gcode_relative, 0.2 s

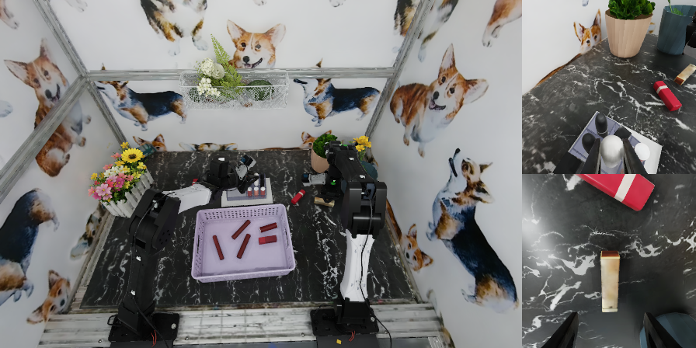R 437 -331 68, -1 0 -100, 96 -27 0, 59. L 504 -37 115, 50 -78 -38, -84 -54 0, 19. Camera -129 -44 889, 64 -2 -77, -3 -100 0

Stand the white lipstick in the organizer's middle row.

T1 G91 G1 X0.0 Y0.0 Z0.0 A0.0 B0.0 C0.0 S59.3
T2 G91 G1 X0.4 Y0.6 Z-5.4 A0.0 B0.0 C0.0 S5.2
